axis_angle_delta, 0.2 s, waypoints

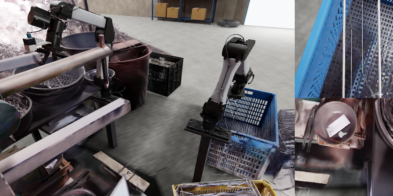R 278 -359 716, 48 -1 -88, -2 -100 0, 95. L -411 373 388, -48 -14 -87, -29 96 0, 30. Camera 744 374 1013, -75 -40 -52, -47 88 0

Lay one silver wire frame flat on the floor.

right position: 0.0 0.0 0.0
left position: 0.4 0.0 -2.4; rotation: 0.05 -0.96 -0.26 1.4
